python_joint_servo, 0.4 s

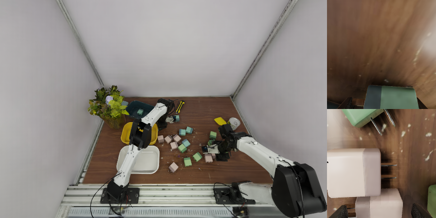R joints 7 78 43 -50 -8 -82, 214 -253 32, 5 14 -99, 100 -1 4, 70. L joints -30 149 138 -86 -13 43, 428 109 22, 0 26 -97, -96 -28 -7, 60. Camera -49 58 799, 64 2 -77, 0 -100 -2
right.servo_j([0.125, 1.365, 0.749, -0.868, -0.134, -1.432])
right.gripper.move(0.070)
left.servo_j([-0.523, 2.592, 2.408, -1.509, -0.221, 0.749])
left.gripper.move(0.060)

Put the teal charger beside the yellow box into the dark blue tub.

right.servo_j([0.130, 1.373, 0.742, -0.885, -0.156, -1.426])
right.gripper.move(0.071)
left.servo_j([-0.518, 2.584, 2.385, -1.495, -0.211, 0.764])
left.gripper.move(0.028)
